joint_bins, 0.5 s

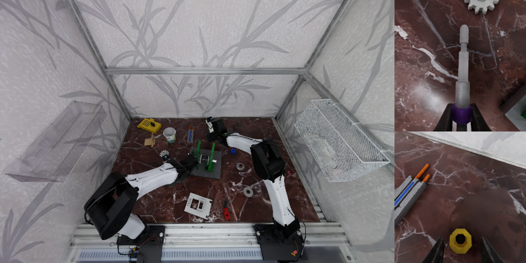R joints 28 135 98 -6 3 2, 550 -30 51, 67 29 -68, 40 -92 1, 44. L joints -40 92 50 -43 -27 -77, 257 183 54, 36 29 -89, 60 -80 -1, 22. Camera -51 61 800, 64 -1 -77, -1 -100 0

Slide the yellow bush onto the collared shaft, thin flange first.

128 132 131 129 128 127 118 128 128 128 128 127 128 31
